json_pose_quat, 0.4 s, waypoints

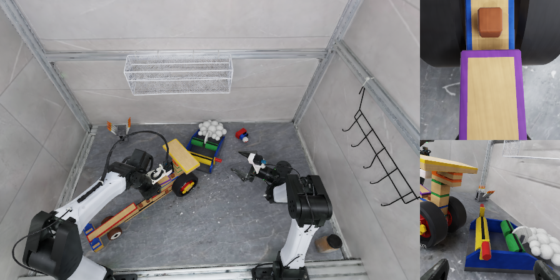R 406 -182 151, 47 88 4, 86 -47 21, 79. L 316 153 98, 20 -27 -94, -78 -63 1, 31. Camera -67 -30 912, 61 -4 -79, -5 -100 2
{"right": {"position": [0.406, -0.182, 0.151], "rotation": [0.303, -0.554, -0.418, -0.653], "gripper": 0.079}, "left": {"position": [0.316, 0.153, 0.098], "rotation": [0.079, 0.889, -0.425, 0.149], "gripper": 0.031}}

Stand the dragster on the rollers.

{"right": {"position": [0.405, -0.182, 0.150], "gripper": 0.081}, "left": {"position": [0.325, 0.150, 0.108], "rotation": [0.081, 0.885, -0.425, 0.174], "gripper": 0.000}}
